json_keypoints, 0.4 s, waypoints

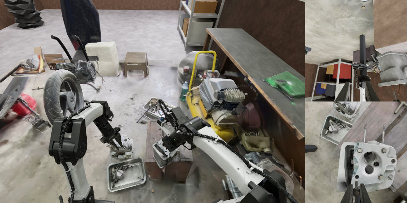R 256 -65 490, 20 32 -93, 68 -72 -10, 10. L 257 180 424, -40 -55 -73, 82 -58 -1, 21. Camera -84 -14 1118, 70 5 -71, 8 -100 1
{"right": {"points": [232.7, -102.9, 601.4, 246.1, -53.7, 491.7, 266.7, -75.6, 488.6]}, "left": {"points": [305.5, 245.4, 511.7, 274.2, 167.8, 423.2, 240.7, 191.6, 423.8]}}

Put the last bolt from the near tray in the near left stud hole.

{"right": {"points": [231.4, -102.1, 584.7, 247.4, -54.3, 475.1, 264.8, -72.7, 472.6]}, "left": {"points": [304.9, 245.6, 511.6, 274.4, 167.9, 423.0, 240.6, 191.8, 423.3]}}
